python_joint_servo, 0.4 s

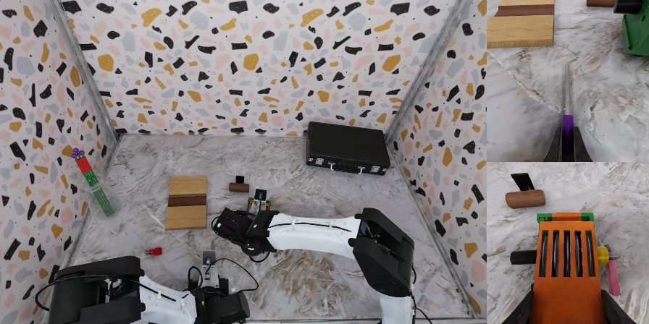R joints 64 114 81 -41 41 68, 293 18 86, 68 -13 -72, -19 -98 -1, 62. L joints -77 83 15 -4 -55 -68, 177 150 13, 85 0 -53, 1 -100 1, 11. Camera -136 88 848, 66 -4 -75, -2 -100 3
right.servo_j([1.121, 1.998, 1.413, -0.708, 0.720, 1.189])
right.gripper.move(0.062)
left.servo_j([-1.352, 1.450, 0.264, -0.064, -0.960, -1.183])
left.gripper.move(0.011)

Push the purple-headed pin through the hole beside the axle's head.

right.gripper.move(0.021)
left.servo_j([-1.356, 1.328, 0.313, -0.270, -0.966, -1.210])
left.gripper.move(0.000)
